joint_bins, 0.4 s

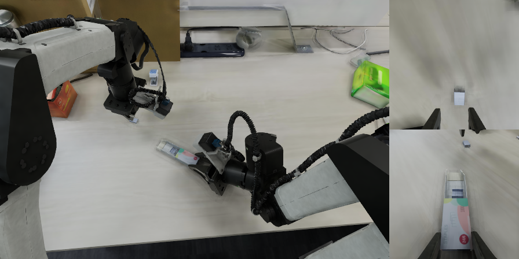R joints 16 98 12 52 -35 -20, 269 -50 17, 49 74 -46, 83 -56 -1, 31. L joints -16 125 100 -61 0 96, 415 110 37, 5 -1 -100, -93 37 -5, 29. Camera 44 1 543, 52 -9 -85, -9 -99 5

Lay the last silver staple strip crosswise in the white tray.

128 128 128 128 128 128 76 128 134 127 129 128 127 81
